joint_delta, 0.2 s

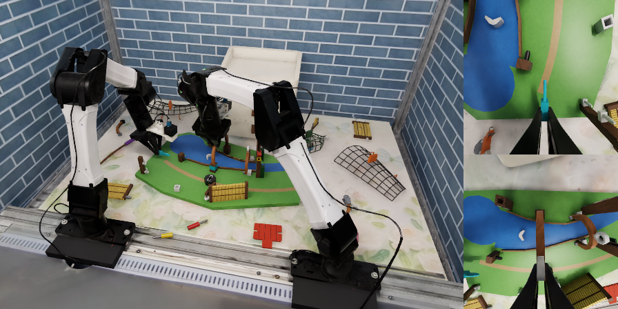R joints 54 135 128 -76 15 64, 324 56 112, 26 -6 -96, -22 -98 0, 9. L joints 0 109 73 -59 18 106, 318 257 58, -8 -31 -95, -97 25 0, 9. Camera -467 -153 704, 77 15 -62, 20 -98 0

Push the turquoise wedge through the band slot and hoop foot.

R499504489511499499491 L500500500500500500491
